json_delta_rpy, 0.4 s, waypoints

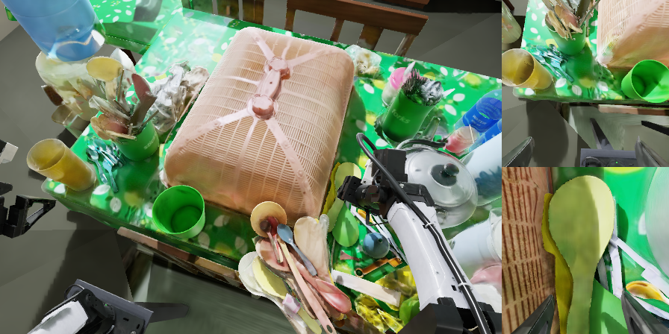R 502 -187 72, 35 16 -92, -5 -98 -18, 62. L 178 423 314, 56 -1 -83, 0 -100 1, 92. Camera 153 -18 768, 43 16 -89, 34 -94 0

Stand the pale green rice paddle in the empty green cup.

{"right": {"position": {"x": 19.8, "y": 17.0, "z": -5.2}, "rotation": {"roll": 2.0, "pitch": 0.2, "yaw": -1.5}}, "left": {"position": {"x": -0.1, "y": -0.1, "z": 0.0}, "rotation": {"roll": -0.1, "pitch": 0.1, "yaw": 0.0}}}
